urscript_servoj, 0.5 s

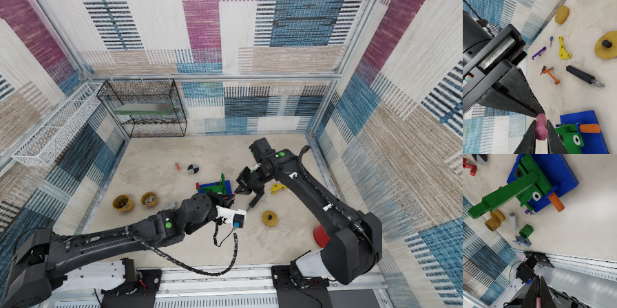R joints 24 87 77 -63 -35 62, 256 -84 196, -1 62 -78, -54 -66 -52, 3. L joints -65 78 49 5 -15 62, 223 -62 210, 60 -69 -41, -54 3 -84, 11. Camera -45 -60 794, 62 -1 -78, -3 -100 -1
servoj([0.4137, 1.5123, 1.3502, -1.0945, -0.6109, 1.0756]) # right
rq_move(248) # right
servoj([-1.1329, 1.3589, 0.8550, 0.0843, -0.2667, 1.0797]) # left
rq_move(225) # left

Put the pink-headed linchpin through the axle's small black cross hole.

servoj([0.4064, 1.5134, 1.3578, -1.1113, -0.6145, 1.0662]) # right
rq_move(210) # right
servoj([-1.1329, 1.3590, 0.8579, 0.0843, -0.2667, 1.0798]) # left
rq_move(255) # left
